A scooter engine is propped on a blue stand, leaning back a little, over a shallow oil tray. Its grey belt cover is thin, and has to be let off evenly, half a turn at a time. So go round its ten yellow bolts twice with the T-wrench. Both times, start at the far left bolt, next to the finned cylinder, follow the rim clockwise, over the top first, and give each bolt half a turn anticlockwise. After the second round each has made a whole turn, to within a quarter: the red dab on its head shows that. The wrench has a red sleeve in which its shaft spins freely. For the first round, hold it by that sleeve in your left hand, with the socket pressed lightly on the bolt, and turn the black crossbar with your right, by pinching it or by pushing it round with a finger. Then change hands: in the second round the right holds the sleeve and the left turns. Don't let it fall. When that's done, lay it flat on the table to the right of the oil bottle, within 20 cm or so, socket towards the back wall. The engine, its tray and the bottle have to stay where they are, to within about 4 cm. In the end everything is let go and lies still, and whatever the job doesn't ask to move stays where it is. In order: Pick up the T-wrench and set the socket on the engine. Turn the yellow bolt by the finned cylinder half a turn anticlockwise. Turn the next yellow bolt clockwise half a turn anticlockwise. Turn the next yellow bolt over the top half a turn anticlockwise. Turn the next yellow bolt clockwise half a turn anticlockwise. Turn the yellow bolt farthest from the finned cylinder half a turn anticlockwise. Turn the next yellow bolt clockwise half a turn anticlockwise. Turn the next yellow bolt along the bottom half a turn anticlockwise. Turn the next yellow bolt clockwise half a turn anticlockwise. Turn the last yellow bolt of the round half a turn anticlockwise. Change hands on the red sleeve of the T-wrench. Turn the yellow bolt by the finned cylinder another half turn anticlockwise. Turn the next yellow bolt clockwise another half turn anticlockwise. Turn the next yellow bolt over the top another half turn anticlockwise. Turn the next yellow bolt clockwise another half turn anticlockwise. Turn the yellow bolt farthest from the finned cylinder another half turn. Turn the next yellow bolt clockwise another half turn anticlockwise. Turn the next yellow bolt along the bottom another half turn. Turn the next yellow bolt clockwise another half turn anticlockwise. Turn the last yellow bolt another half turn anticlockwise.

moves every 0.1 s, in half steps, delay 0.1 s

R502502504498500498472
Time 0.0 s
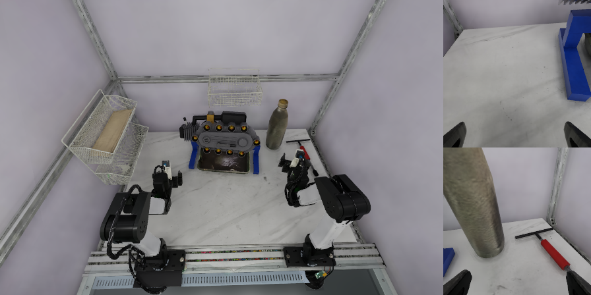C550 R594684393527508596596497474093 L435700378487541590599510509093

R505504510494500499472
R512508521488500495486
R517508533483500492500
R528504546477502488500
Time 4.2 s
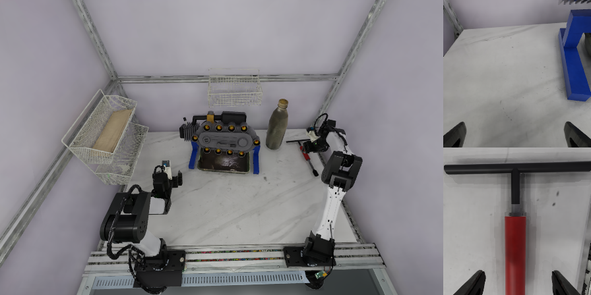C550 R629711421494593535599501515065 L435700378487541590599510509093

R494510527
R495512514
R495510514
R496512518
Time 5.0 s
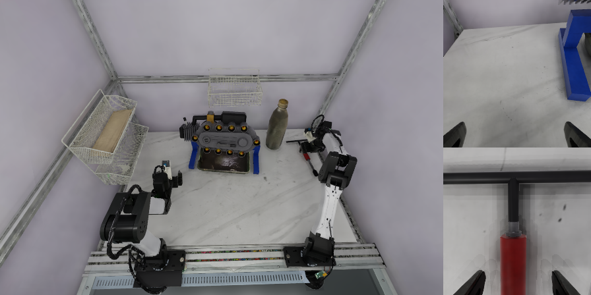C550 R629717424493593535599502515065 L435700378487541590599510509093

R497502516504502498485
R497498514504502498485
R497496512504502496493
R497498510
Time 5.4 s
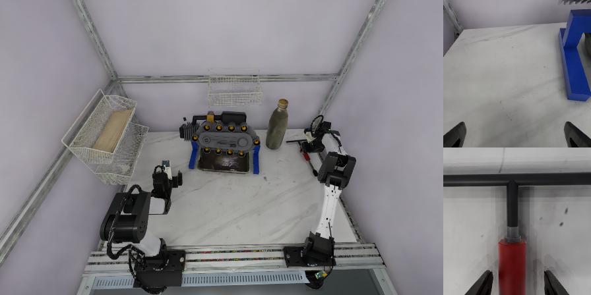C550 R629717425493593535599502515051 L435700378487541590599510509093

R497498510
R497498508
R500500504502502498460
R502500502502502500460
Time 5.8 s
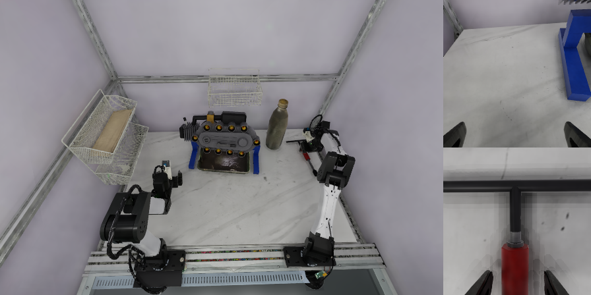C550 R628717426494593536599500514041 L435700378487542590599510509093

R504500500500502500468
R504500498500502500477
R504500498500502500477
R504500498500500500477
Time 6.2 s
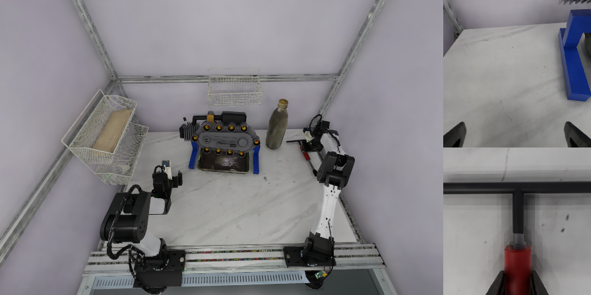C550 R628717426495593537599500514024 L435700378487542590599510509093

R502502498
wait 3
R500490498
R500478498
R499454488
R498430480
R500412462497494492490
R503396445497490484490
R508370433502482476490
R510346439509478469490
R509320443521472462490
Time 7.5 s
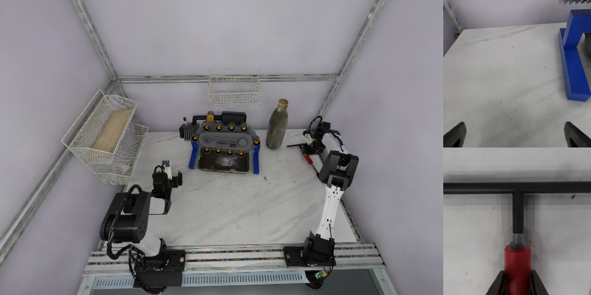C550 R627712414498596527598496520024 L435700378487542590599510509093

R505308447526470457490
R491302445534466455490
R483300447540464454490
R458302456550460455490 L502498500500500498472
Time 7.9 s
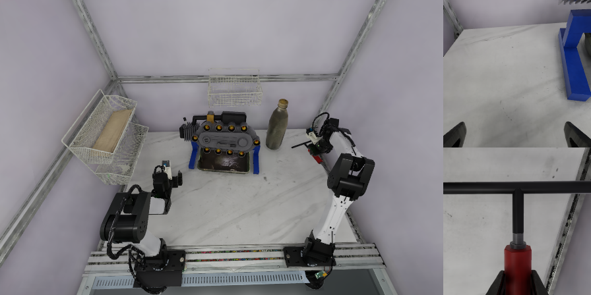C550 R626691401510593535592478532024 L435700378487542590599510509093

R443302465558458456490 L504496500502502496472
R424308477567456464490 L508492499501504488484
R415312488573456469490 L512486499502504482500
R400320499578454477490 L516476499504506474500
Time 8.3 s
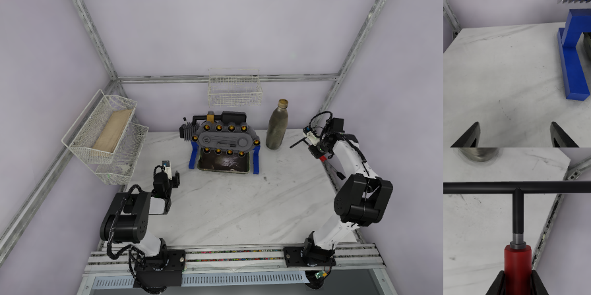C550 R614671391513582556579457544024 L436701378490543590599507508066

R386326504581452485490 L516468499507506467500
R370332510580448495490 L520464498506508461500
R360334511580444501490 L524462496504510455500
R350340508577442509490 L531458493501514450500
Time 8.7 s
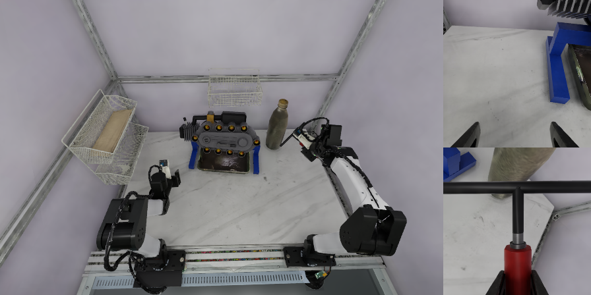C550 R595659388499565576566443550024 L439696377500541591599491505066

R341344501576438513490 L535452493501516446500
R335350493570434518490 L539448490499518442500
R332352485566432522490 L543444490498520438500
R331354475562430524490 L545440486494520434500
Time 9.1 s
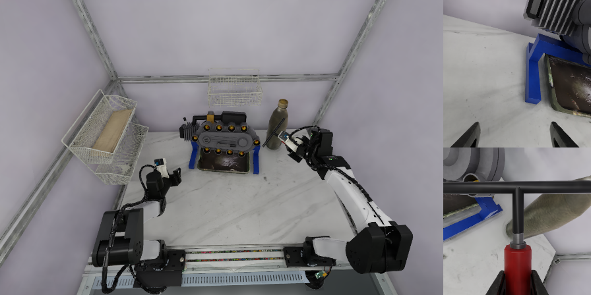C550 R571653385469550581554439558024 L444690375516539591594465498066

R330356465561428529490 L547436484492522432500
R329360455559426531490 L548434479486524431500
R330364445555424533490 L548432475484526431500
R332370439553422533490 L550432471478528432500
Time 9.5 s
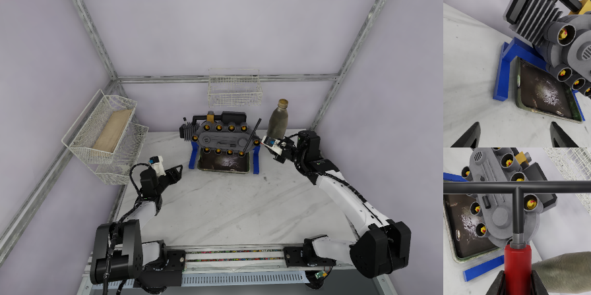C550 R545647379438536570539437567024 L450681373536534587577437493066

R331380435549420534490 L551434467476528432500
R337396431547418534490 L551434463472528432500
R340402422547418534490 L549434461468528435500
R348402418553416535490 L544432460466530439500
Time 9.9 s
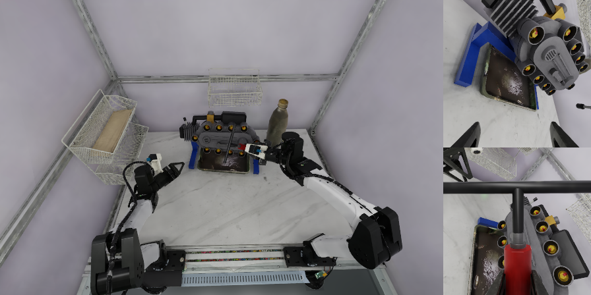C550 R519646370412524542518436574024 L456672369555529578553415494066

R354402415558416539490 L542432458464530441500
R364406418566416542490 L540434456465530445500
R372408421572420546490 L540438454463528447500
R391416430577428549490 L536442455463528451500
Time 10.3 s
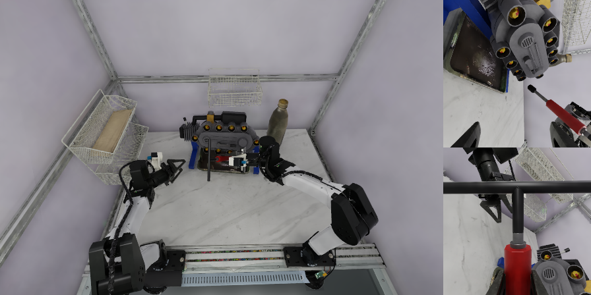C550 R496652359401512506496431572024 L462663364571524566528404504066

R408426436579434551490 L532442455464526455500
R431436448577446549490 L526446459466524461500
R448446459575454547490 L522448460469522465500
R465446467568466546490 L519454464473520470500
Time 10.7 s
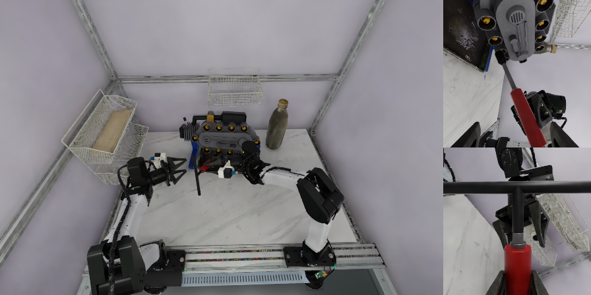C550 R482656353402501481488418557024 L466657360581519556512402516066

R474448474564472542490 L515460466476518474500
R484442481554480537490 L512466473482514482500
R489438487547486534490 L508470479487512485500
R493434491537492529490 L503476484491508491500
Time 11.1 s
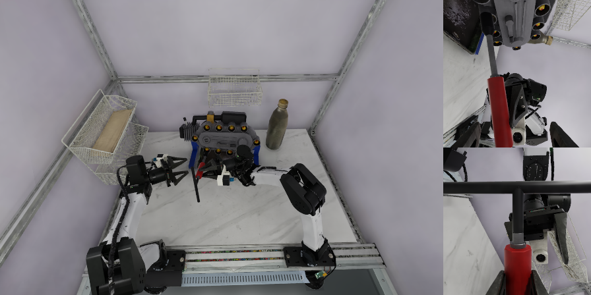C550 R478660349406495466491409539024 L468653357586515548502404526066

R495434494530496525490 L501480488495506492500
R496436496526498522490 L499482490497504494500
R494438499524500518490 L499484492
R494442501522500516490 L499484492
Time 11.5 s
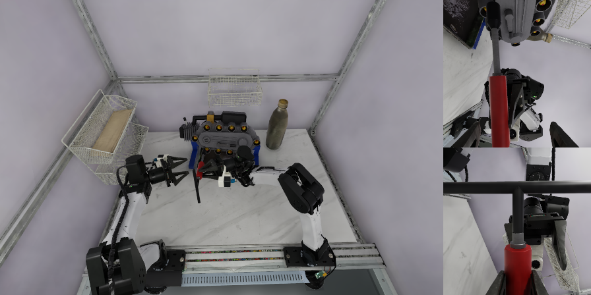C550 R478659349407493464493406535024 L468653356587515547501404528066

R494442503520500516490 L499486494
R494448503515500515490 L500488496
R498464500511502511490 L500494498
R500480498507502505490
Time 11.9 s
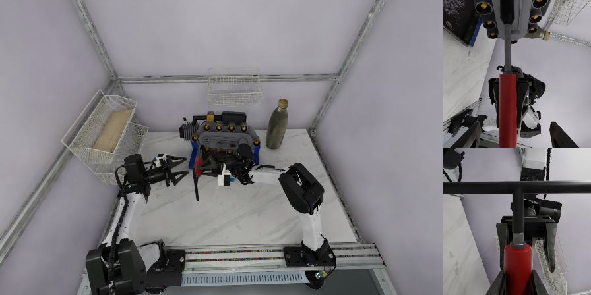C550 R477653349408490463499404527024 L468650355588513546500404528066

R500492498
R500492500
R502492502
R502494502
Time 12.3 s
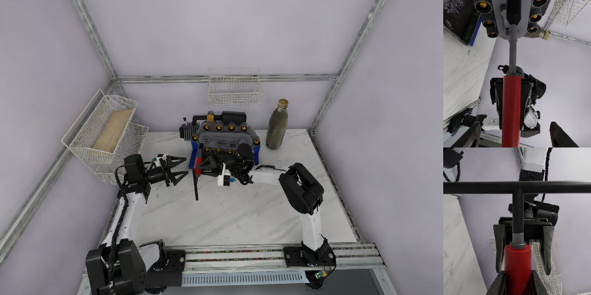C550 R477653349408490462500403526024 L468651355588513546500404528066

R502494502
R502494502
R502494502
R502494502
R502496500
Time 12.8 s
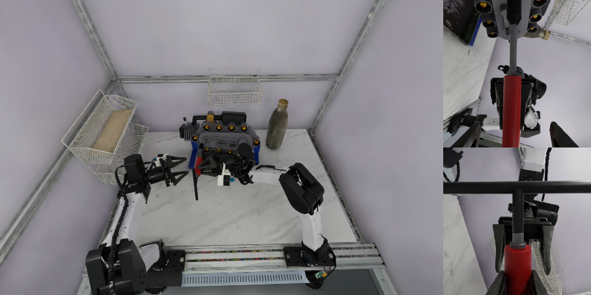C550 R477652349408490463500403526024 L468651355588513546500404528066

hold
hold
R500504500
R500506500
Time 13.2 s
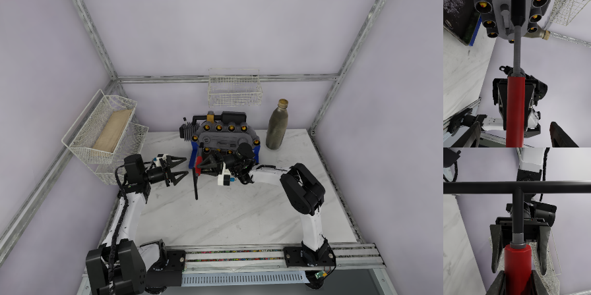C550 R477651349408490463501403526024 L468651355588513546500404528066

R500504500
R500504500
R500504500
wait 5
L517504510
L534508521502500502500
L545510530
L547516534
L538518537
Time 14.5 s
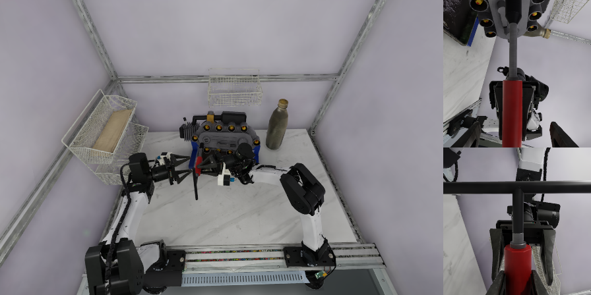C550 R477651349408490463500403526024 L474651358589513544501404527066

L525514528502494502500
L520510522502494502500
L520510520
L522512518
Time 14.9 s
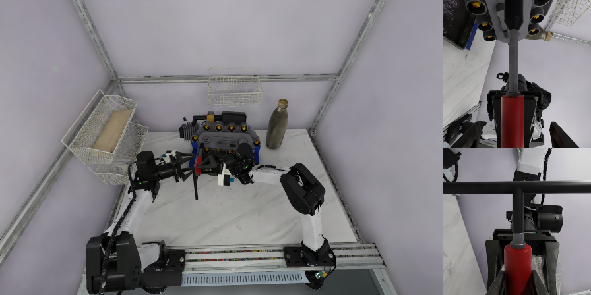C550 R477651349408490463500403526024 L477651361588514546501404526066

L520514518
L518510516
L520510516
L520508516
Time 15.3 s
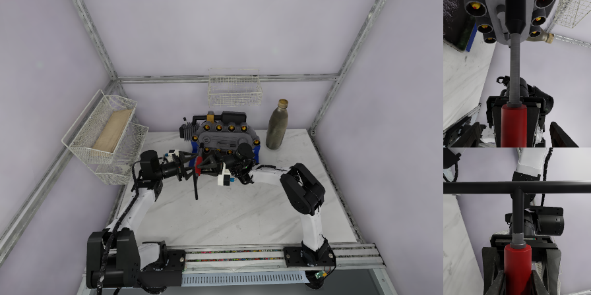C550 R477651349408490463500403526024 L479653363587515547501404527066

L517506512
L511504511504500500481
L509502507504500500481
L507502505504500500490
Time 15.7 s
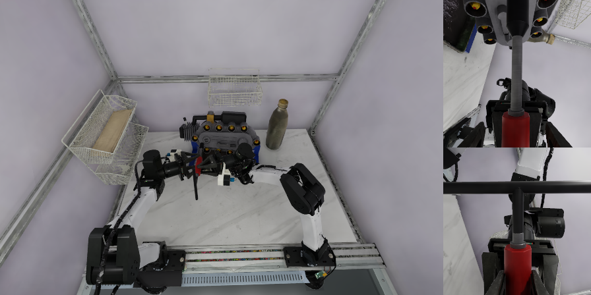C550 R477651349408490463500403526024 L481653364587514547501404527047

L509504505
L508504503
L506506503
L502506502500500500460
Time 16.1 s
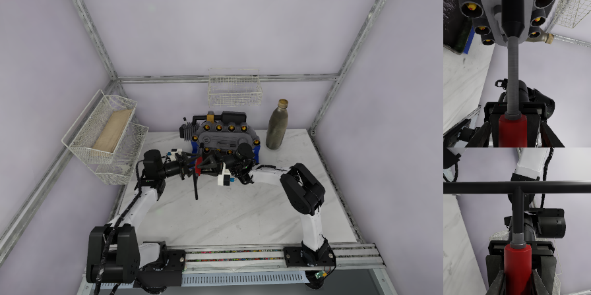C550 R477651349408490463500403526024 L481653364587514547501403526047

L500506500500500500460
L500504500500500500473
L500502500500500500477
L502500500500500500477
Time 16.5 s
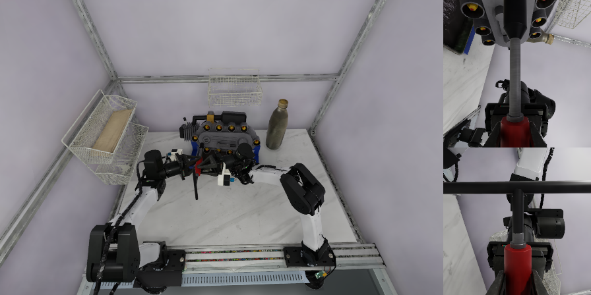C550 R477652349408490463500403526024 L481654364587514547501403526024

L502500500500500500477
L500500500
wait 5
R500500500500498500532
R500500500498500500532
R500502500498498500526
R498508500496498496500 L500486498
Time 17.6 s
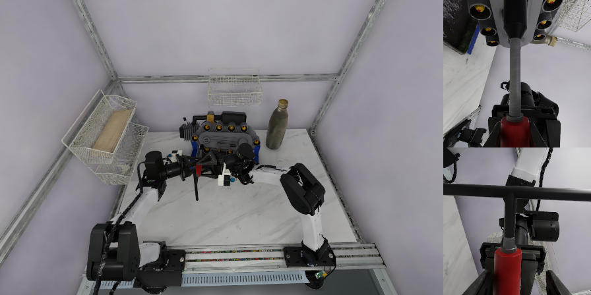C550 R477650349408488463503403524055 L481657365587516547501405530024

R498510502493498495500 L502476498508502499490
R498510500495498494500 L502476498508502499490
R515512509495498494500 L502478498508502499490
R531514513496498496500 L502478498508502499490
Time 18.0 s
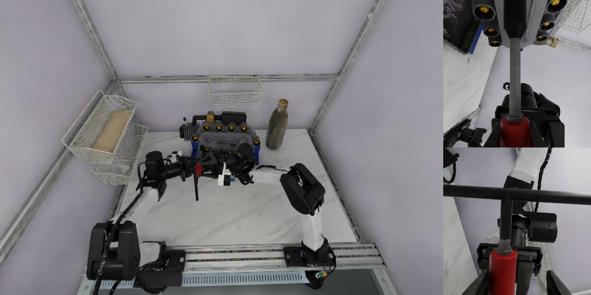C550 R477650349408489463502403525055 L481657365587516547501405530024

R556514521 L502478498508502499490
R579518529 L502478498508502499490
R562492522481506494500 L502484500506502499490
R537462511465512491500 L500488500
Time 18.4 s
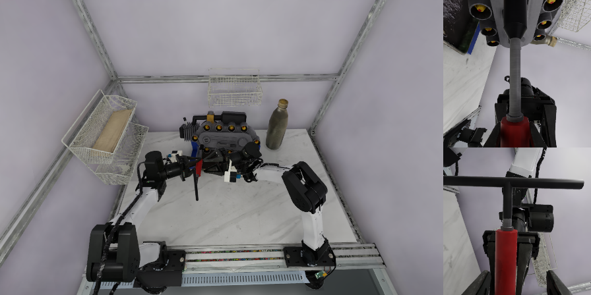C550 R485651354407488465502404527055 L481655364587515548501404529024

R514430499449518491460 L502492500
R502416498439524490460 L500496500
R496424502427530489464
R491440509416534486484
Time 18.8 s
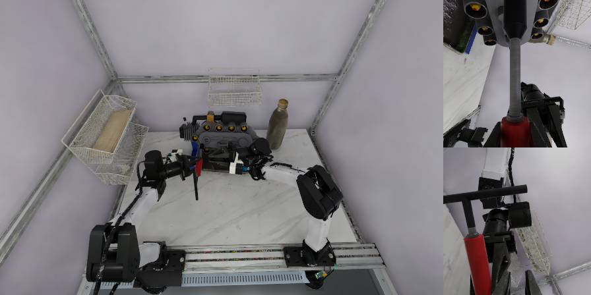C550 R489636353405484475504409542009 L481654364587514547501404527024

R482456506410536486500
R478462502408538486500
R469470491411540488500
R464476483413542488500
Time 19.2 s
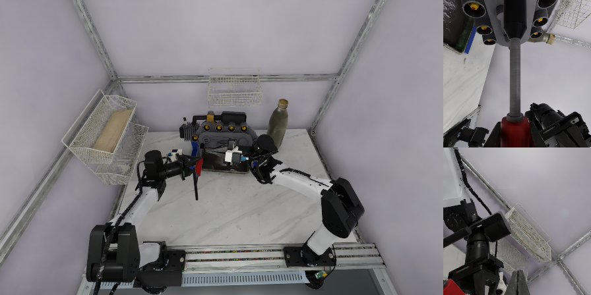C550 R487621349402481495510430570000 L482654364587514547501404527024

R457482472419544489500
R455480466427546489500
R458480460435548490500
R464484457443550489500
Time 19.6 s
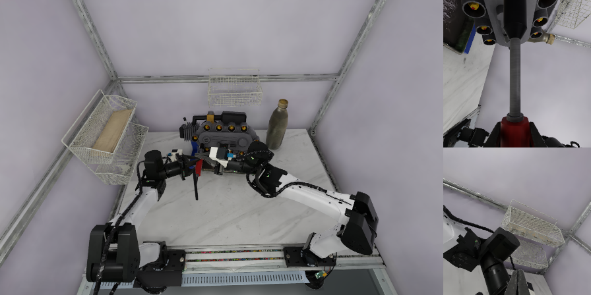C550 R477613336402488519522462590000 L482654364587514547501404527024

R470498463449554487500
R473506468455556486500
R478520484461560488500 L498500504498500504490
R476536498465562487500 L497502508
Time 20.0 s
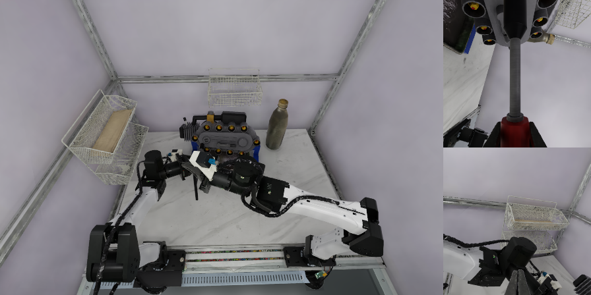C550 R472607323408498540539482590000 L482654364587514547501403526024

R471562517466566485500 L489504515495502511490
R472576527470566485500 L484514520487504513490
R479576536477566488500 L476524524480506518490
R486572541481564492500 L468532523474506520490
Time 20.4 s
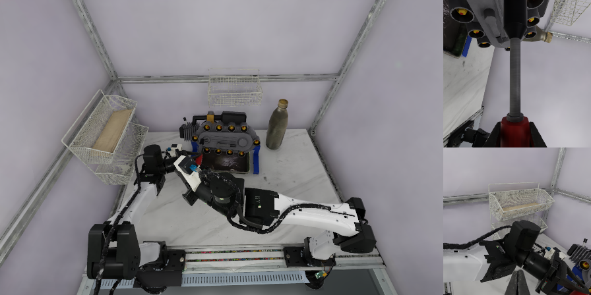C550 R467615323423511563563492577000 L480649368587517546507403522024

R488566547486562497500 L465540517470508521490
R490566547488558499500 L465544509466512521490
R494564545492552501500 L466546503463514517490
R496560539494548503500 L465546495463516515490
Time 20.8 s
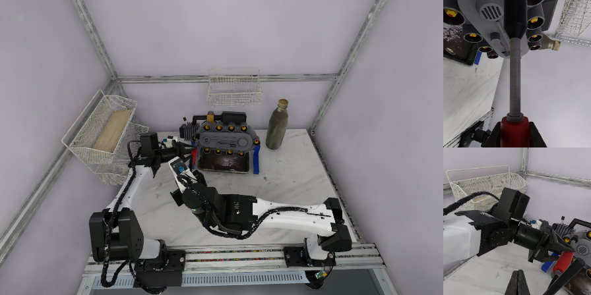C550 R465623329444517581582496557000 L475649376585530543520406527024

R497554532496540502500 L470544485463516511490
R496546526498534502500 L476542478465516507490
R496538518500526500500 L483538469466514503490
R495532512500518500500 L489534467470512499490
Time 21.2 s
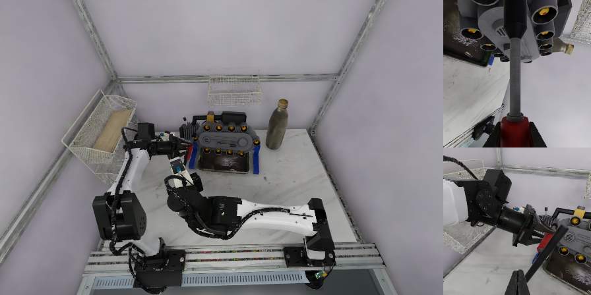C550 R465628334459517590591499542000 L470650379584540536529410531024

R495528507502512498500 L495532466472508497490
R492524503502506496500 L499528468473504494490
R490524501502504496500 L499524472475502492490
R486524501 L500522474477502492490
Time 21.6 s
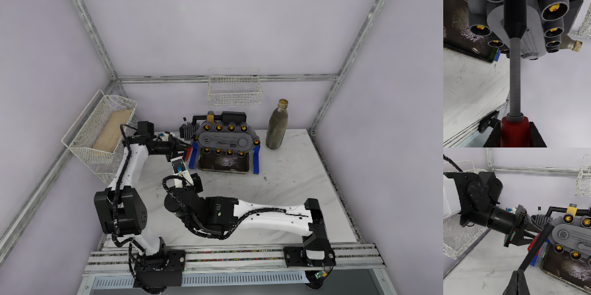C550 R466628334463516591593500538000 L469651377585542532532411532024

R486524499 L500522476477502492490
R486524499 L500520480479502492490
R486522499 L502514482481502494490
R490512499 L505506486487502493490
